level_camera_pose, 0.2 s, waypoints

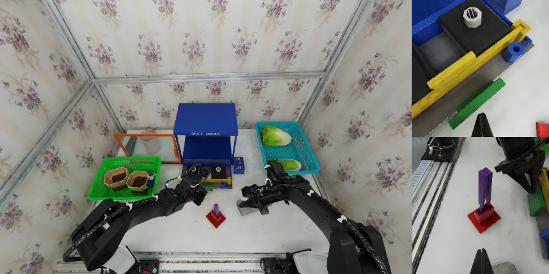R 126 718 259, -81 58 -8, -9 1 100, 0. L -39 794 363, 43 74 51, 76 1 -65, 0. Camera 860, -2 75 66, 100 3 0
R532680315419558492491501600000 L490699341543574551576501435000

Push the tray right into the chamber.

R532680315418557492491501600000 L490702344543574551576501435000
